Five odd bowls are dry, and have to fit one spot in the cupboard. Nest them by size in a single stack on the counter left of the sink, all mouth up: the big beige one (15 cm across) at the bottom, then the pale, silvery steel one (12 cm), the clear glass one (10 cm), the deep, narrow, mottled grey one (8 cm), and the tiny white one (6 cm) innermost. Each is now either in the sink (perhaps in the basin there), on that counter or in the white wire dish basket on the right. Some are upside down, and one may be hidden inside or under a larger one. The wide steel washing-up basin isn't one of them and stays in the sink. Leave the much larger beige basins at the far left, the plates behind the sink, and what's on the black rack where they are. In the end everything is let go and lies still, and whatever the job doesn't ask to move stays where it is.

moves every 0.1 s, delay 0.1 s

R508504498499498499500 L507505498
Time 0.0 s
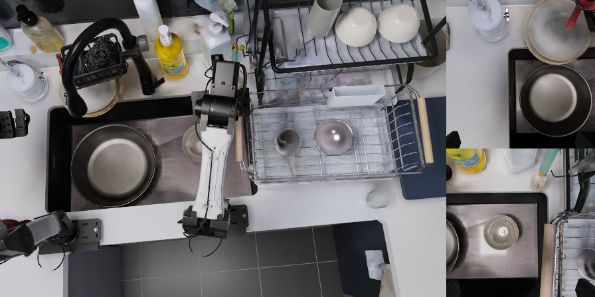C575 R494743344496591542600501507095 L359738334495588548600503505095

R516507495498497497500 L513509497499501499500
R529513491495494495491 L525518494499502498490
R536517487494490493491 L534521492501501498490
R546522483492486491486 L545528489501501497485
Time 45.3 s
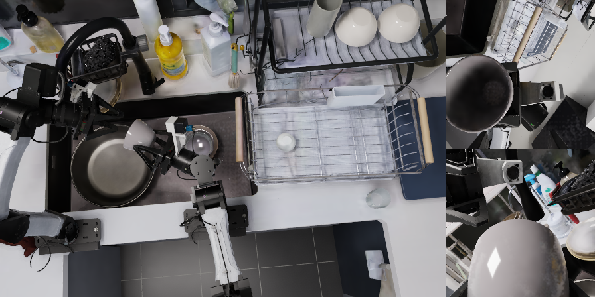C575 R442743319410492543529562573072 L434725327585553501548422540050

R501478493514500503490 L503496497500502496500
R501480493512500502490 L503496497500502496500
R500481493512500502490 L502496497501502497500
R500481494511500502490 L502497497501502497500
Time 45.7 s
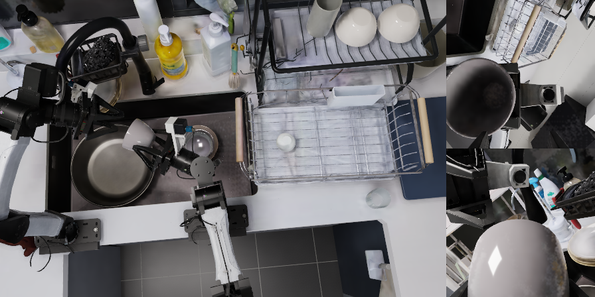C575 R442742319410490542529559575072 L434725327585552501548422540050

R500481494511500502490 L502497497501502497500
R500481493511500502490 L502497497501502497500
R500481493511500502490 L502497497501502497500
R500481493511500502490 L502497497501502497500
R500481493511500502490 L502497497501502497500
R500481493511500502490 L501497498
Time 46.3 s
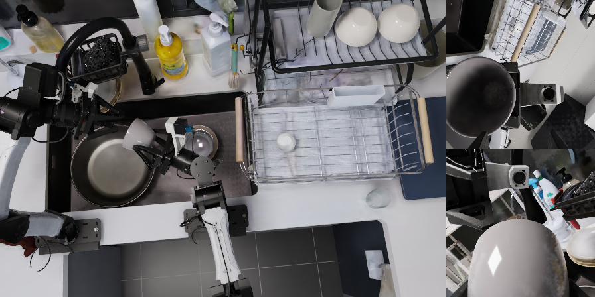C575 R442742319410490543529559575072 L434725327586551500547421540050

R500481492511499502490 L501497498
R500481492511499502490 L500497498
R500481492511499502490 L500498499
R500481492511499502490
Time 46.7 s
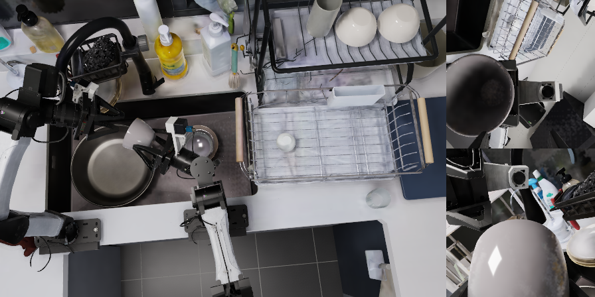C575 R442742319410490543529559575072 L435725326587550499546421539050

R500481492511499502490
R500481492511499502490
R500483493510499502490
R500486493508499501490
R500490495506499501490
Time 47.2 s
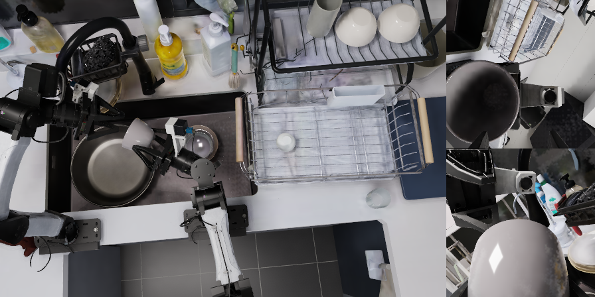C575 R442740319410487542529555578072 L435725326587550499546420539050

R499493496504499500490
R499494497503499500490
R499495497
R499495497
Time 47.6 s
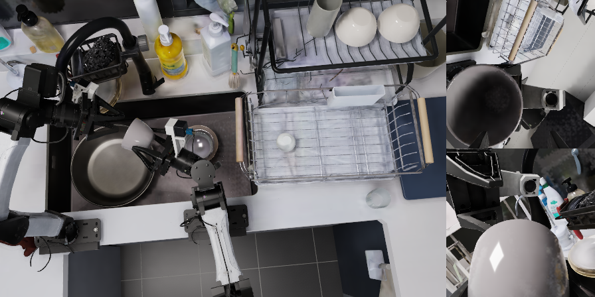C575 R442739318410485542529553580072 L435724326587550499546420539050

R499495497 L504499502500501501500
R499495497 L508499504500503502500
R499495497 L512501504500502502500
R499495497 L514507505499501503500
R500495498 L509511505498500503500
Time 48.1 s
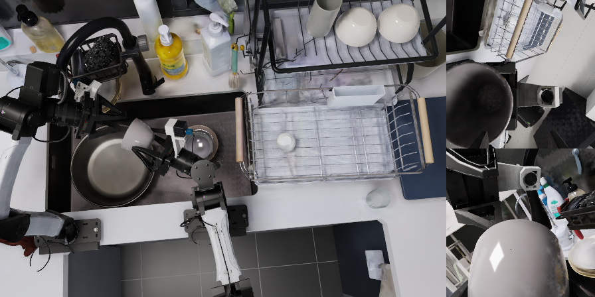C575 R442739318410485542528553580072 L437722325587549498547419535050

R500495498 L505511507497498503500
R500495498 L501511509497497503500
R500495498 L500511508497497503500
R500495498 L500510508497497503500
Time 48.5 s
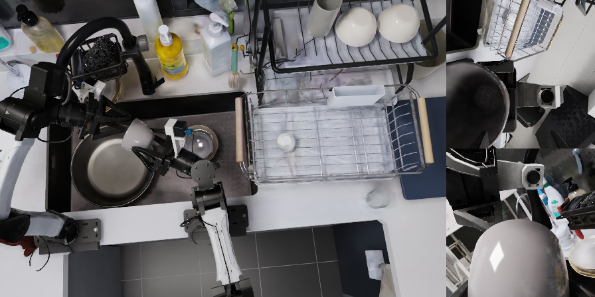C575 R442739318410485542528553580072 L439723325587549497547418534050

R500495498 L500510507497497504500
R500495498 L500509507497497503500
R500495498 L500509507497497503500
R500496499 L500509507497498503500
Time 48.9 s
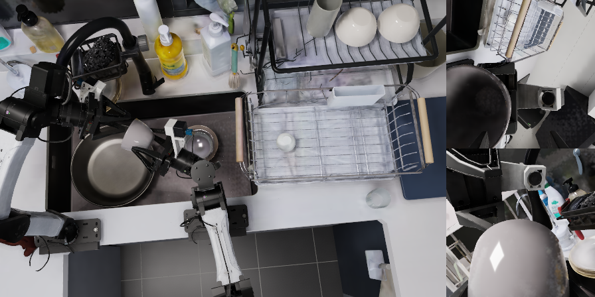C575 R442738318410485541528553580072 L439723325587549497547418534050

R500498499 L500509506497498503500
L500509506497498503500
L500509506497498503500
L500509506497498503500
L500509506497498503500
L500508506497498503500
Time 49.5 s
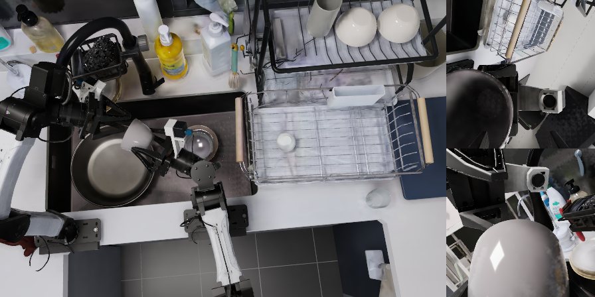C575 R442738318410485541528552581072 L439723326587549497547419534050

L500507505497498503500
L500504502498498502500
hold
hold
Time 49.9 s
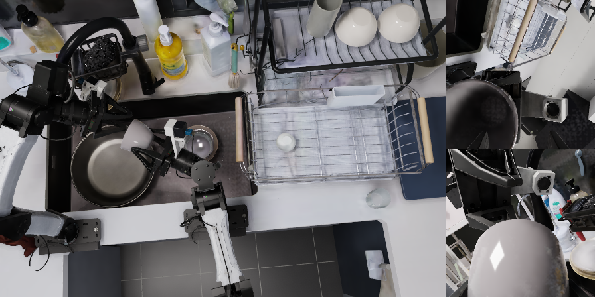C575 R442738317410485541528552581072 L439725327586551498548420536050

hold
hold
L503502498
L506505496
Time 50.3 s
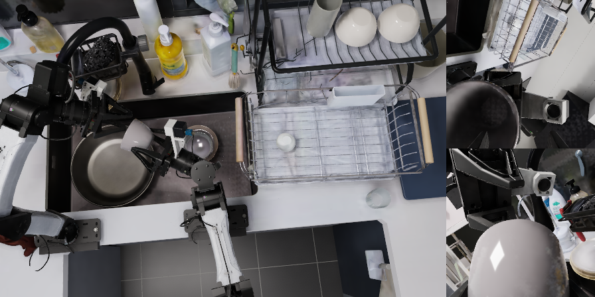C575 R442738317410485541528552581072 L439726327586552498549421537050

L510506497
L511504498
L511500500503500498500
L511500501503499498500
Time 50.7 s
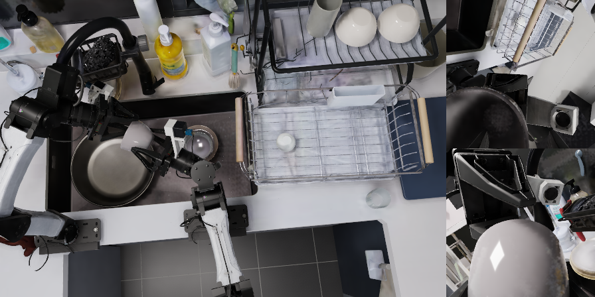C575 R442738317410485541528552581072 L442729326585553496550423539050

L507498501503499498500
L503496501503499499500
L500493501503499499460
L499493500503499499460
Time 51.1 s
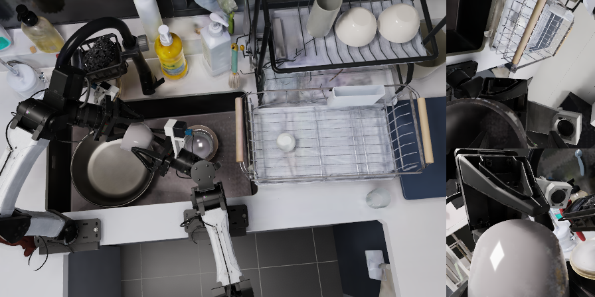C575 R442738317410485541528552581072 L445731326585553496550423539041

L499493499503500498469
L499493499503500499490
L499494499502500499492
L499494499502500499492
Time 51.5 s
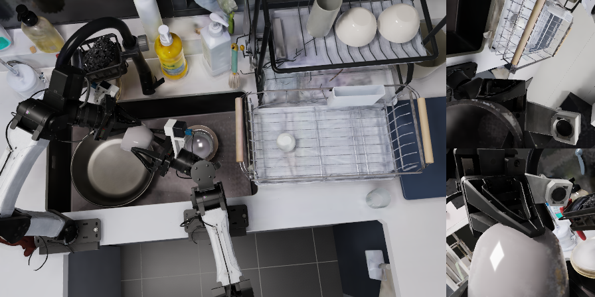C575 R442738317410485541528552581072 L445731326585552496550422538009

L498494499502500499492
L498494499
L499494499
L499494499
L498494499
L498494499
L499494499
L499494499
L499494499
L498494499
L498494499
L499494499
L499494499
L499494499
L498494499
L498494499
L499494499
L499494499
L499494499
L499494499
L498494499
L498494499
L499495498
L499496498
L499496498
L499496499
R500501500499500500523 L499496498
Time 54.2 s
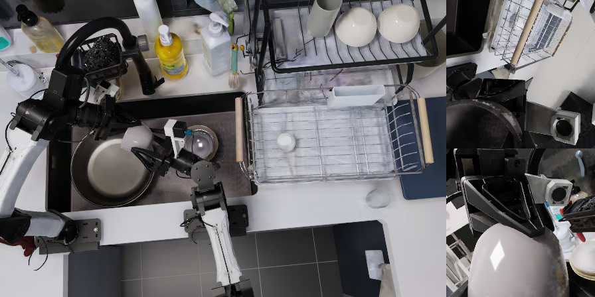C575 R442737317410484541528551581072 L445730326585552497550422537009

R500501500499500500523 L499496498
R500501500499500500521 L498496499
R499503500 L499496499
R499505500496499500500 L499495498
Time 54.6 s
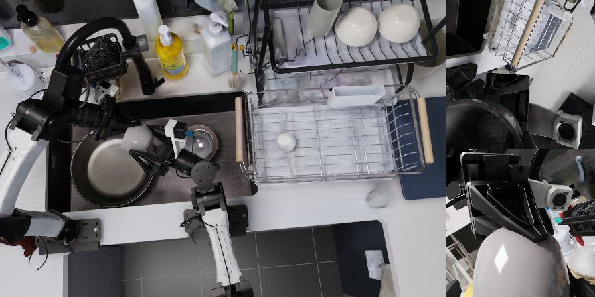C575 R442736317411483542529550582093 L445730326585553497550422537009

R498505500496499500500 L500495498
R505506497496499500500 L499495498
R510508494496498499500 L499495498
R514510491496497499500 L494496501
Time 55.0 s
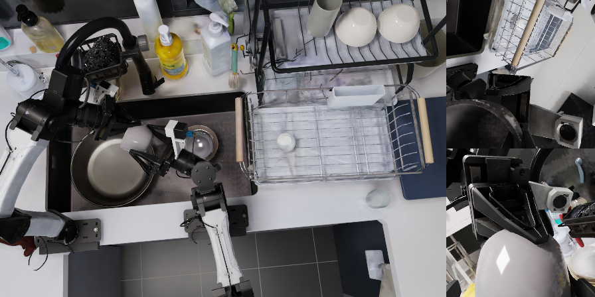C575 R443735317411482542530548583093 L445730326585553497550422537009

R514515490493496499500 L488498503
R510517493490496499500 L486506505503502501492
R508516498488497498500 L488514505505504503492
R511514505484502497500 L496529502508508507492
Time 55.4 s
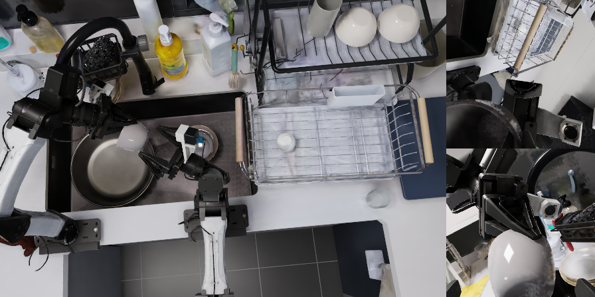C575 R449734316413481546534545583093 L442731328584554498551422537009

R516511510481507497500 L502545501509510511492
R523507514476511497500 L506564502511511517492
R526509516472514497500 L510573503515513521492
R528516518466515498500 L512579506518514523492
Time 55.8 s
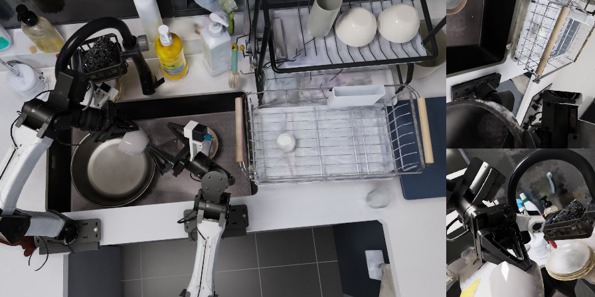C575 R456731319420488559546550573093 L441744326577564496562427527009

R527523519461514501500 L511581510519514523492
R528529518458514502500 L510582513521514524492
R529531514458515503500 L511581515522514524492
R533530509459516503500 L514580517523513524492
